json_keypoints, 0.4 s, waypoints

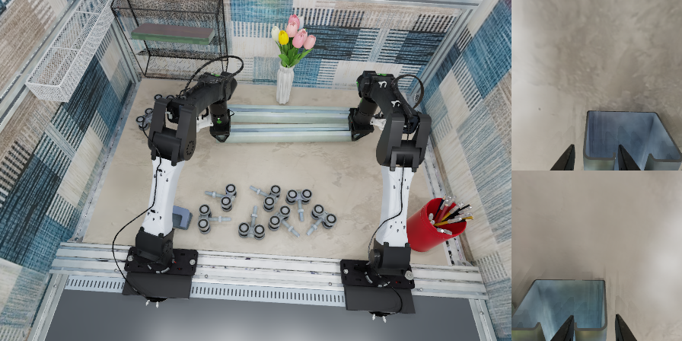R 483 -292 29, -1 0 -100, -100 -8 1, 31. L 443 182 30, -1 0 -100, 100 9 -1, 32. Camera -191 41 877, 51 1 -86, 6 -100 2
{"right": {"points": [484.3, -292.7, 149.0, 508.4, -290.3, 28.7, 457.8, -294.4, 29.2]}, "left": {"points": [444.4, 182.6, 150.1, 469.4, 184.4, 29.9, 417.1, 179.7, 30.4]}}

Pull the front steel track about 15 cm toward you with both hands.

{"right": {"points": [484.1, -292.7, 149.0, 504.0, -290.6, 28.7, 461.1, -294.1, 29.2]}, "left": {"points": [444.4, 182.6, 150.1, 465.5, 184.0, 29.8, 421.0, 180.0, 30.3]}}
